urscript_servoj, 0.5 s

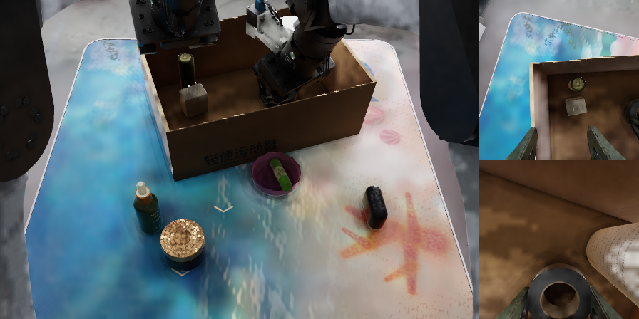R joints 19 130 101 -38 -7 -18, 491 -41 31, 32 24 -91, 61 -79 1, 58. L joints -21 112 98 -53 -20 -33, 454 117 148, 47 18 -86, 29 -96 -5, 51. Camera -81 21 554, 63 0 -78, 1 -100 0
servoj([0.3239, 2.2674, 1.7567, -0.6635, -0.1267, -0.3093]) # right
rq_move(96) # right
servoj([-0.3697, 1.9590, 1.7187, -0.9254, -0.3440, -0.5718]) # left
rq_move(114) # left

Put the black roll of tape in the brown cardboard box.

servoj([0.3213, 2.2774, 1.7449, -0.6561, -0.1221, -0.2948]) # right
rq_move(135) # right
rq_move(111) # left
